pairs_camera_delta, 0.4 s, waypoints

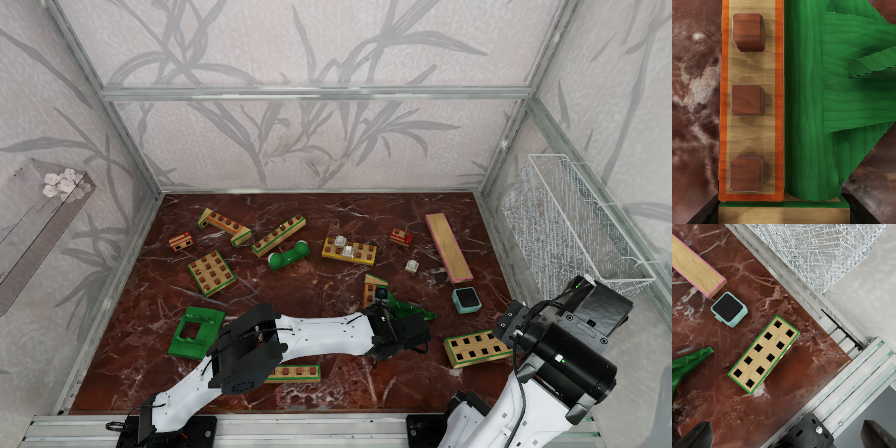R 340 192 586, 38 17 91, 76 50 -41, 82. L 96 277 874, 3 18 98, 99 11 -5, 63. Camera 876, -1 -64 -77

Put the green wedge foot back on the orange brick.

R: position x=+0 y=+0 z=+0 rotation rx=-0.1 ry=-0.1 rz=+0.0 grip=+1 | L: position x=+10 y=-4 z=-2 rotation rx=+0.7 ry=+2.3 rz=-1.6 grip=-42
